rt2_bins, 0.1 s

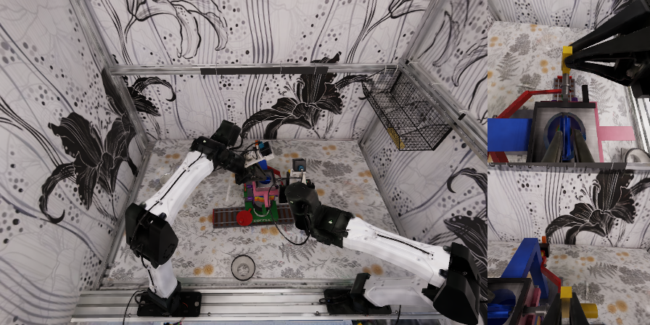R 313 -91 296, 97 4 -24, 4 -100 1, 9. L 318 -2 287, 1 -78 -63, -100 -6 6, 12. Camera -129 58 897, 64 0 -77, -1 -100 -1

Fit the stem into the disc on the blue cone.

0 128 128 128 128 128 128 255 128 132 132 128 128 128 222
